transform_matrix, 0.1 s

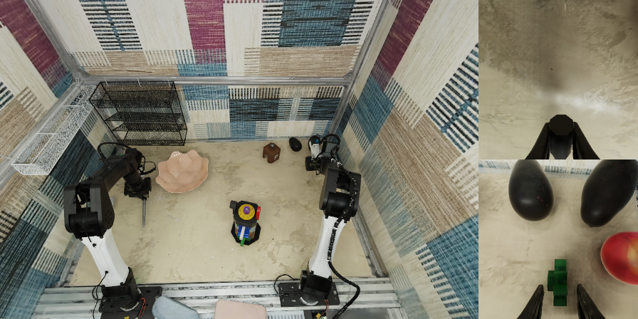R 558 -432 36, 70 5 -71, 7 -100 0, 34. L 381 342 47, 2 3 -100, 21 -98 -3, 20. Camera -132 -73 893, 64 -1 -77, -3 -100 -1
right matrix: 0.712 0.070 0.698 0.558 0.050 -0.998 0.050 -0.432 0.700 -0.001 -0.714 0.036; gripper: 0.034
left matrix: 0.977 0.212 0.022 0.381 0.211 -0.977 0.031 0.342 0.028 -0.026 -0.999 0.047; gripper: 0.020

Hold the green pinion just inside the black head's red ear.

right matrix: 0.711 0.070 0.699 0.558 0.050 -0.998 0.050 -0.432 0.701 0.000 -0.713 0.036; gripper: 0.001
left matrix: 0.977 0.212 0.022 0.380 0.211 -0.977 0.031 0.342 0.028 -0.026 -0.999 0.047; gripper: 0.007
